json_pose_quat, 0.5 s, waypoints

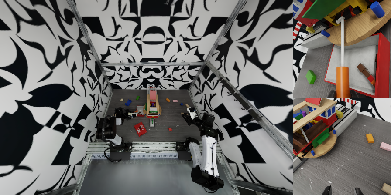R 214 -260 240, 75 48 -45, 53 -85 0, 25. L 331 203 83, 57 -72 -38, -69 -17 -70, 15. Camera -116 79 904, 62 -1 -78, -1 -100 1
{"right": {"position": [0.214, -0.260, 0.240], "rotation": [0.145, -0.819, -0.236, -0.502], "gripper": 0.025}, "left": {"position": [0.331, 0.203, 0.083], "rotation": [0.009, 0.528, -0.643, 0.555], "gripper": 0.015}}

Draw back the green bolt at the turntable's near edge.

{"right": {"position": [0.214, -0.259, 0.241], "rotation": [0.146, -0.819, -0.236, -0.503]}, "left": {"position": [0.331, 0.168, 0.084], "rotation": [-0.003, 0.535, -0.635, 0.557], "gripper": 0.000}}
